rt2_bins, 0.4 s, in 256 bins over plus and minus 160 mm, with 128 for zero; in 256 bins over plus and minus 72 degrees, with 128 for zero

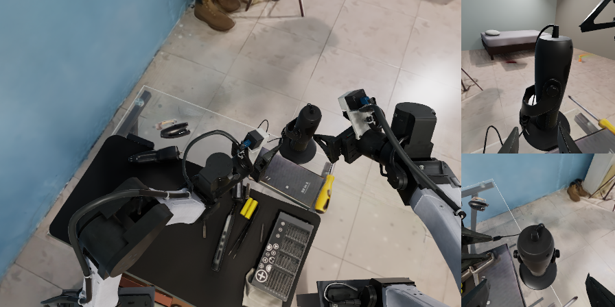R 371 -226 205, 69 50 -52, 57 -82 -2, 92. L 372 -94 125, 61 -79 -9, -79 -62 2, 34. Camera 19 8 862, 41 0 -91, -3 -100 -1

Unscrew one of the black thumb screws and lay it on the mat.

0 128 128 128 128 128 128 0 129 121 125 127 126 126 161
